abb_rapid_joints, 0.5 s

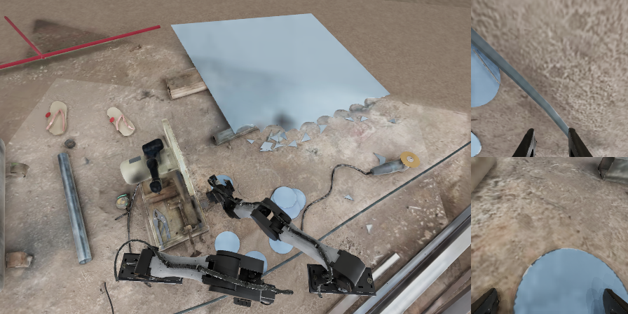R joints 51 203 147 22 21 4, 444 151 20, 75 38 -54, 53 -84 15, 93. L joints -97 151 62 -3 0 0, -38 0 71, 0 2 -100, -99 12 0, 31. Camera -111 44 1224, 52 1 -85, 5 -100 2
T_ROB_R: MoveAbsJ [51.3,203.2,146.7,21.6,20.7,3.5], vmax, fine, tool0;
T_ROB_R: g_MoveTo 93.2;
T_ROB_L: MoveAbsJ [-97.1,150.8,62.3,-2.5,0.1,-0.2], vmax, fine, tool0;
T_ROB_L: g_MoveTo 31.1;

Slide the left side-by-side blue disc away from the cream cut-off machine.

T_ROB_R: MoveAbsJ [49.6,203.7,142.9,23.0,19.6,1.9], vmax, fine, tool0;
T_ROB_L: g_MoveTo 31.8;
